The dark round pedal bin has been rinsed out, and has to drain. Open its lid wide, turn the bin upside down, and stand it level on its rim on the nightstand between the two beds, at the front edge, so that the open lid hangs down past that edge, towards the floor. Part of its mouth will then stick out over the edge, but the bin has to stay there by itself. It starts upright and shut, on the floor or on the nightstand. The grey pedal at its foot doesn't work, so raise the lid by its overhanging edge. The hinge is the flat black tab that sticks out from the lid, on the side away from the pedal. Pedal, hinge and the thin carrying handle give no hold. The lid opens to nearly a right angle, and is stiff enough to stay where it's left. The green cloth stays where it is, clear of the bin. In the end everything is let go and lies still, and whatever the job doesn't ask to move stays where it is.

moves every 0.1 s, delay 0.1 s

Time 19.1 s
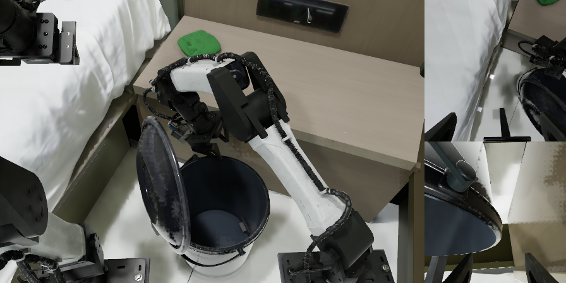C553 R510688384549586488534494594057 L435597365499589546600500502094

R508507492494502497500
R508505491494502497500
R508504491494502497500
R508504491494502497500
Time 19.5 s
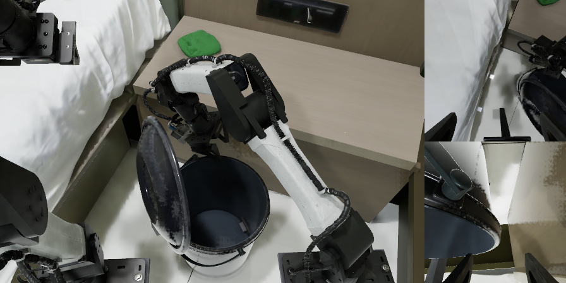C553 R510689384549586488534494594057 L435597365499589546600500502094

R508504491494502497500
R508504491495502497500
R505502492496501498500
R502499495
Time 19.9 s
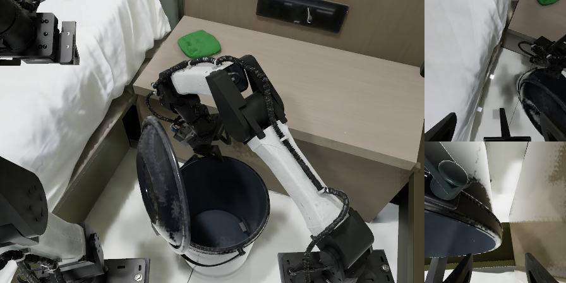C553 R512690383551585485535495593057 L435597365499589546600500502094

R500499496
R500500497
R499501498
R499501498
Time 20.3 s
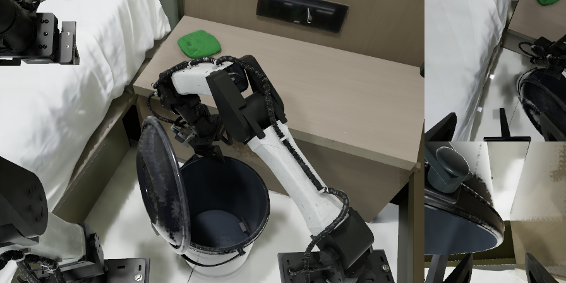C553 R513690382552584484535496593057 L435597365499589546600500502094

R499501498
R499501498
R499501498
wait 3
R498500501
R498500501
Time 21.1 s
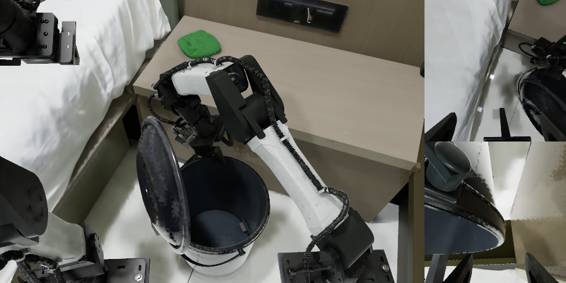C553 R513690382552584483536497593057 L435597365499589546600500502094

R498500501
R505505498502504501500
R513511495503508500500
R520517492505512501500
R519514499509514502500
R514508507512513504500
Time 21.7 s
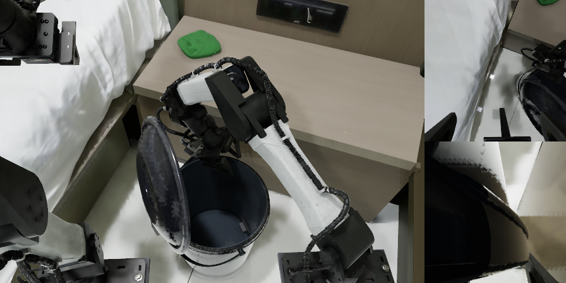C553 R520696376555580476541499591057 L435597365499589546600500502094

R505503512512509505500
R500502512510505505500
R498502512509502505500
R499501510507501504500
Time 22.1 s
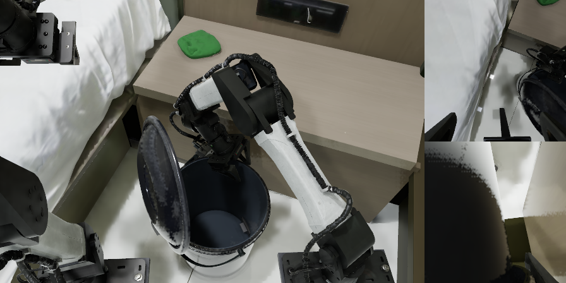C553 R524701375552582475549495587057 L435597365499589546600500502094

R501500508506501504500
R501498507504500503500
R502498506503500502500
R502499504
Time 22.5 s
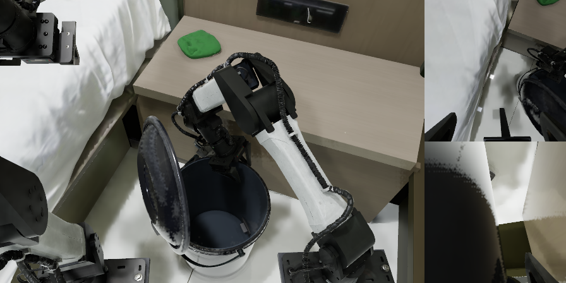C553 R525704376550584478550493586057 L435597365499589546600500502094

R503501503
R503500503
R503498502
R503496502
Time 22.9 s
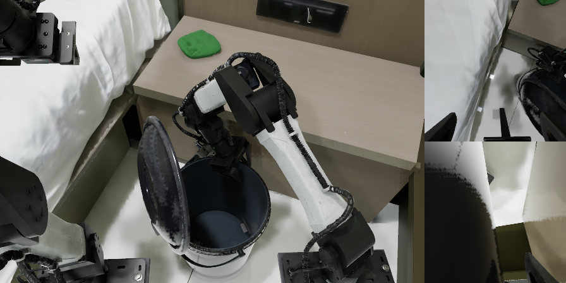C553 R525705376549584479551492586057 L435597365499589546600500502094

R502496501
R502496501
R503496501500499500460
R502496501500499500460
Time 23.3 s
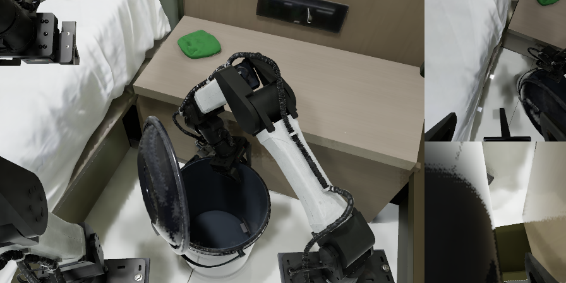C553 R525705376549585479551492586049 L435597365499589546600500502094

R502497501500499500460
R502500504501499500481
R501502504502500500490
R500502504502499499490
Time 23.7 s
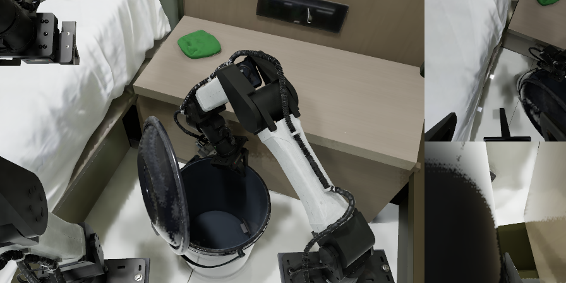C553 R526704375548585477551495586011 L435597365499589546600500502094

R500501504503499499490
R500501504
R500501504
R500501504
R500501504
R500501504
R500501504
R500501504
R500501504
R501500503502500499490
R502498502501500500490
R506489497499502500490
R510481493496504501490
R511468489494506502490
R511454487493506503490
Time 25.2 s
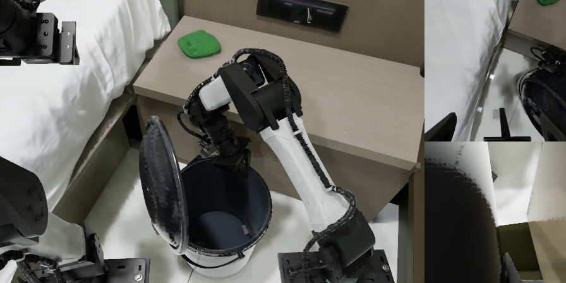C553 R527703374546585474554497584010 L435597365499589546600500502094

R509448487493505503490
R506438486492505505490
R503432482491505507490
R501427475488505510490
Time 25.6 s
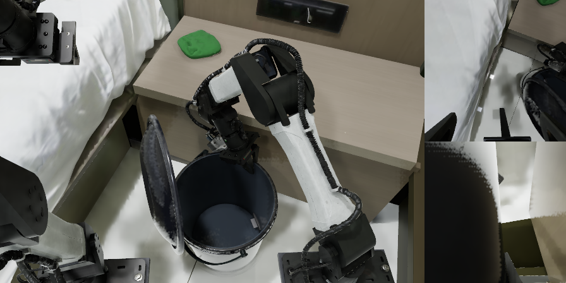C553 R531696374543586473559496581010 L435597365499589546600500502094

R498437472487503509490
R495437469486502511490
R493437467487501512490
R493432465487501514490
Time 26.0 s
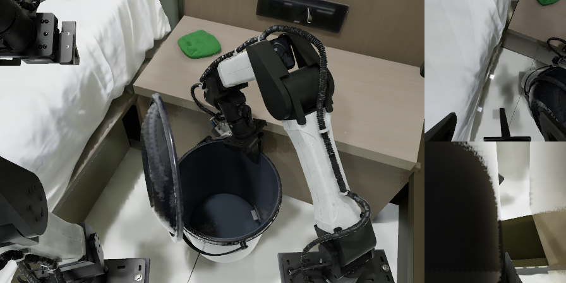C553 R532684373539588472562497578010 L435597365499589546600500502094

R493439469488501513490
R492438469489500515490
R490438468491499517490
R490434465492498518490
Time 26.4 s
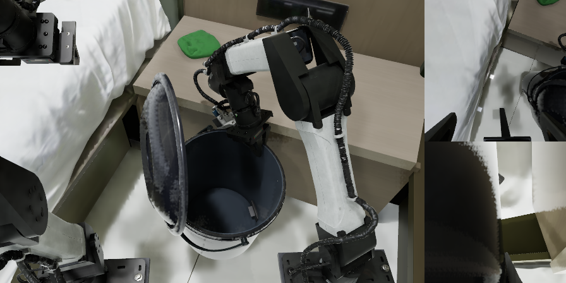C553 R533673371532590472563501578010 L435597365499589546600500502094

R490442468491498517490
R488442468494497518490 L499501499499499499500
R487443466496497520490 L498503499499497498500
R486440465498497521490 L498504499498496497500
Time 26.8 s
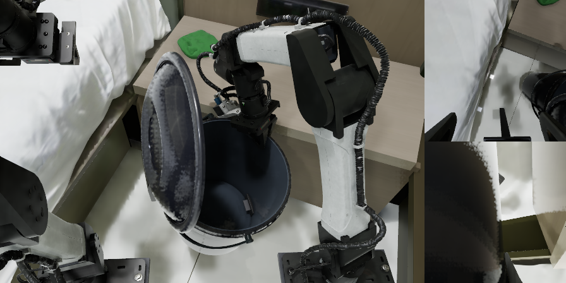C553 R533661368525594476562504579010 L435597365499589546600500502094

R484434465501495524490 L495509497496491494500
R481434467504494527490 L492514495494486491500
R481448470502495524490 L493515495494487491500
R480453473504494525490 L493520494493485489500
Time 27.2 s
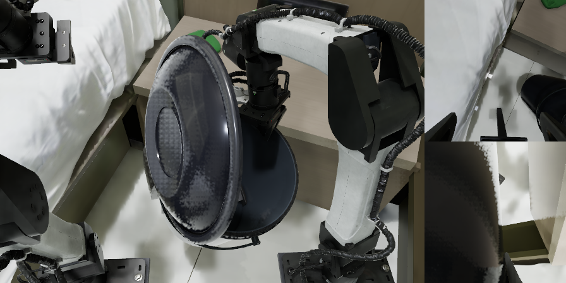C553 R532646363514598486558503581010 L433597365498589545599497510094

R478456476506494526490 L493522494492483487500
R476456481510493528490 L491523493491480485500
R472453487515492530490 L490523494491478484500
R468455497518492532490 L492524493491477483500
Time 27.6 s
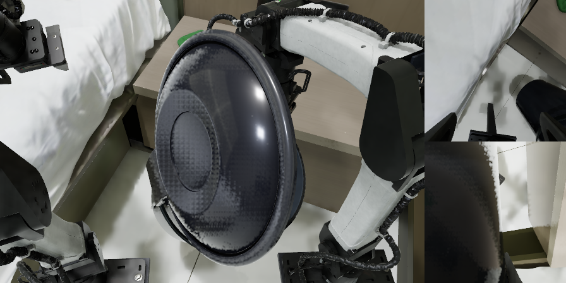C553 R533637358503600495554503584010 L429602363498592540595489528094

R464459506520493533490 L493524492491477482500
R462462517522493533490 L494523492491477482500
R459462525525494533490 L494523492492477482500
R458460534527494533491 L496524492491477482500
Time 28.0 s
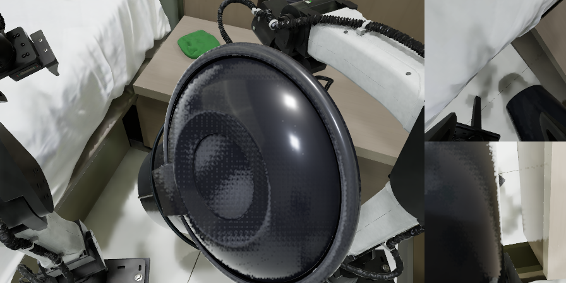C553 R532631358489599509549498587009 L424608361502594535584480550094

R457457540529494534491 L498524491491477482500
R456452550531494536491 L500523492491478482500
R458453542527495532491 L503518493493484485500
R458448546529494532491 L504517494493484485500
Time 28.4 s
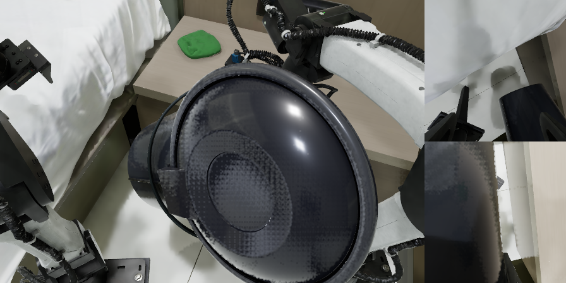C553 R529630365477594523549491587009 L421614359507595530568473568094

R460448535525493529491 L505513495495489488500
R461445542527493531491 L506516493493486486500
R463444535524494528491 L507514494494490489500
R462440544528494530491 L508517494493487487500
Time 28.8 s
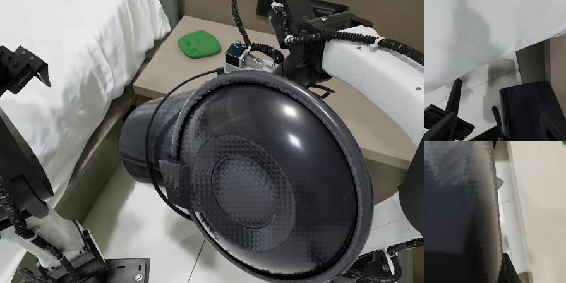C553 R527630372469589533550486585009 L421616358512595528557471577094

R463441537526494528491 L507513495494491489500
R464444531523493526491 L506510496495493491500
R466444527521493524491 L505508497496495492500
R466440537525493527491 L509512495494492489500
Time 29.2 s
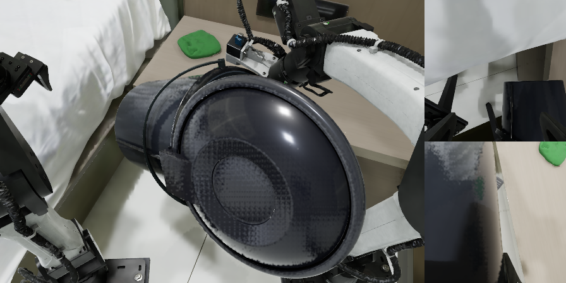C553 R526629378465584541551481584009 L422619357515595526549470582094

R467442535524493527491 L508512494495493490500
R468443533522493525491 L508511494495494491500
R467438542526493526491 L509513494494492489500
R466440537524493525492 L509511495495493490500
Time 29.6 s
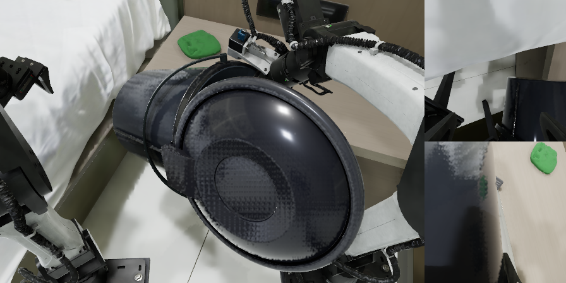C553 R525628382461580546553479582009 L423621357518595525543470585094

R467441533522493525491 L508510496495494491500
R468440532523493524492 L507509496496495492500
R470437543526493527492 L511513496494492489500
R470439540525493526492 L511513496494493489500
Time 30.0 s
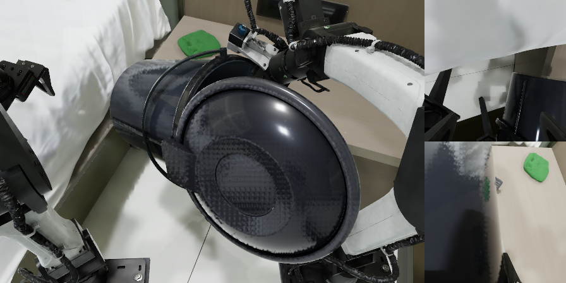C553 R524627386458576550553476581008 L424622356521595523537470588094

R471438535524493525492 L509511497495494491500
R471436526522493523492 L507506498497497493500
R469435521520492522492 L506505498498498494500
R470437519519492522492 L506505498498498495500
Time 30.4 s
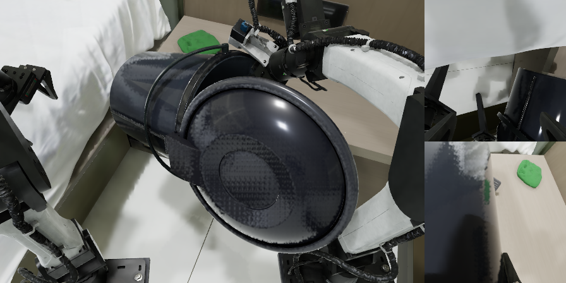C553 R524628391456572553555475580008 L425624356524595522532471590094

R472434533524493525492 L510511497495495491500
R473436533524493524492 L509510497495495492500
R476437539525494524492 L509510498495494491500
R482443546526495523492 L514512499494493490500
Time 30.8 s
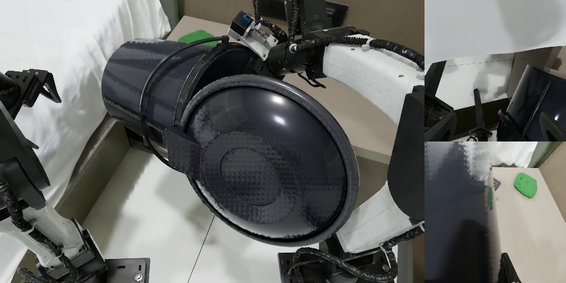C553 R522624395449565557555474579008 L426627355528594520527473592094

R486446554527495525492 L519516500492491487500
R488446554528495525492 L520517501491491487500
R491444555529494525492 L524518503491492485500
R492442554531493526492 L530518506491493484500
